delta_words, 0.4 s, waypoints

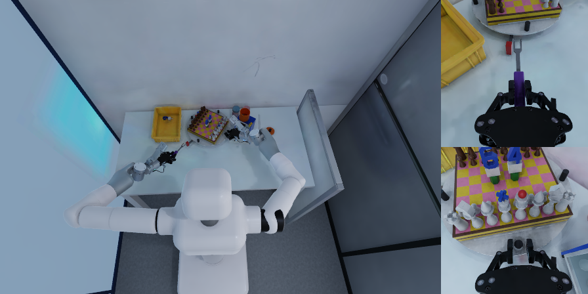R 62 1271 788, -61 62 50, 63 0 77, 20. L -263 1233 614, 52 53 67, 79 0 -62, 16. Camera 1339, 1 88 47, 100 -1 0

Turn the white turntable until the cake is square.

R left 27 down 12 near 26 cw 7 close 1 L close 15
